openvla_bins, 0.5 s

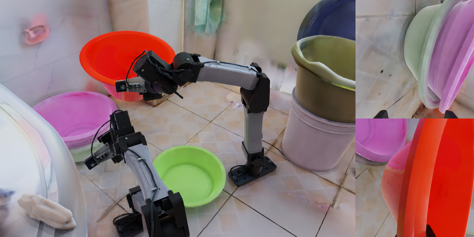R -128 -121 917, -55 -13 83, -8 -98 -21, 19. L -249 98 967, -55 13 82, -50 -84 -21, 58. Camera 875, 0 -77 -64

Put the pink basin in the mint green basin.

82 138 144 129 87 94 0 128 128 128 128 128 128 160
